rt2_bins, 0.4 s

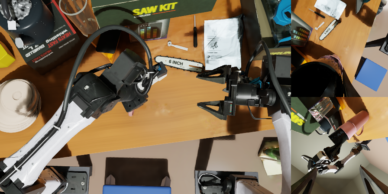R 277 -151 286, 13 93 -33, -64 -18 -75, 91. L 287 13 239, 23 -41 -88, -87 -50 0, 11. Camera 109 -3 954, 22 1 -98, 3 -100 0

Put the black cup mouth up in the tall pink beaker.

0 128 128 128 128 128 128 0 125 132 132 128 128 96 255
